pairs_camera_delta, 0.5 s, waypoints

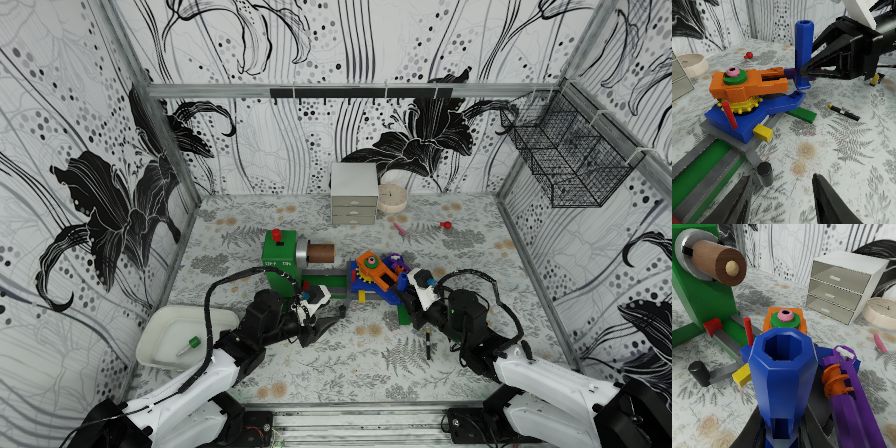R 170 169 822, -60 -36 71, 77 -50 40, 24. L -16 210 780, 82 -11 56, 48 67 -57, 43. Camera 884, 0 -64 -77

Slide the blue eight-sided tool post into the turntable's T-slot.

R: position x=-1 y=-12 z=-10 rotation rx=+3.1 ry=-2.0 rz=+2.0 grip=-16 | L: position x=+0 y=+0 z=+0 rotation rx=-0.3 ry=-0.1 rz=+0.4 grip=+1
